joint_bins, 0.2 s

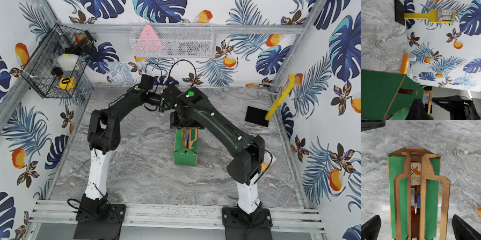R joints 44 113 118 -85 15 44, 322 -55 220, 29 -6 -95, -4 -100 6, 91. L joints -17 135 113 -31 77 -40, 451 -10 188, -16 -97 -18, 0 -18 98, 0. Camera -116 -43 903, 56 3 -83, 3 -100 -1

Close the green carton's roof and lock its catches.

128 120 103 146 128 129 254 128 128 128 128 128 128 0
